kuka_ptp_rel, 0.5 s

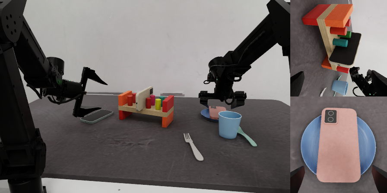R joints 16 110 75 -17 16 17, 483 -218 73, 63 -12 -77, -14 -99 4, 87. L joints 11 78 35 10 51 -64, 352 239 143, 68 -65 -34, 27 -22 94, 87. Camera -355 3 346, 96 10 -27, 10 -99 0

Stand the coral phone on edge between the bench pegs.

R: PTP_REL {A1 -1.38, A2 1.86, A3 1.89, A4 -0.93, A5 -2.49, A6 0.25}
R: GRIP(87.5)
L: PTP_REL {A1 -0.07, A2 -0.09, A3 -0.08, A4 -0.03, A5 -0.05, A6 -0.02}
L: GRIP(87.8)
